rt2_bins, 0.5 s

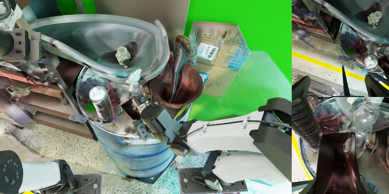R 217 -13 98, 65 43 -62, 55 -84 0, 60. L 278 279 372, 50 1 -86, 0 -100 -1, 92. Camera -99 -15 715, 55 -3 -83, -6 -100 -1

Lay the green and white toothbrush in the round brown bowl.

0 128 128 128 128 128 127 44 128 128 128 128 128 128 0
